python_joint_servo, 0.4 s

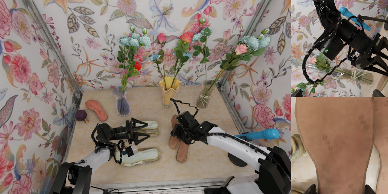R joints 35 84 57 -36 -1 64, 284 -97 114, 37 27 -89, -39 -82 -41, 55. L joints -15 82 31 66 74 63, 243 73 262, 1 -100 7, -18 -7 -98, 80. Camera -80 79 883, 65 -2 -76, -5 -100 -2
right.servo_j([0.611, 1.467, 1.002, -0.636, -0.013, 1.111])
right.gripper.move(0.055)
left.servo_j([-0.255, 1.423, 0.540, 1.154, 1.300, 1.107])
left.gripper.move(0.080)

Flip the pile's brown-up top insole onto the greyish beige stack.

right.servo_j([0.440, 1.393, 0.884, -0.033, -0.780, 1.345])
right.gripper.move(0.040)
left.servo_j([-0.255, 1.423, 0.540, 1.152, 1.300, 1.105])
left.gripper.move(0.081)
